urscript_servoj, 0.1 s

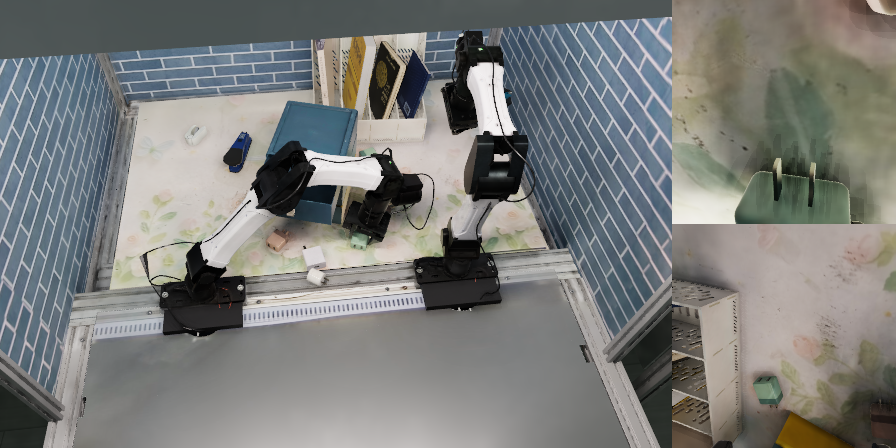R joints -6 77 86 -79 -1 82, 278 -332 253, 33 0 -94, -94 -2 -33, 60. L joints -76 136 111 -75 -7 -53, 119 -86 27, 8 21 -97, -38 -90 -23, 58. Camera -696 67 1150, 61 -7 -79, -11 -99 0
servoj([-0.1130, 1.3519, 1.5028, -1.3714, -0.0260, 1.4396]) # right
rq_move(92) # right
servoj([-1.3286, 2.3690, 1.9287, -1.3143, -0.1175, -0.9326]) # left
rq_move(98) # left

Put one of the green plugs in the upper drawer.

rq_move(91) # right
servoj([-1.3277, 2.3747, 1.9282, -1.3030, -0.1102, -0.9296]) # left
rq_move(119) # left
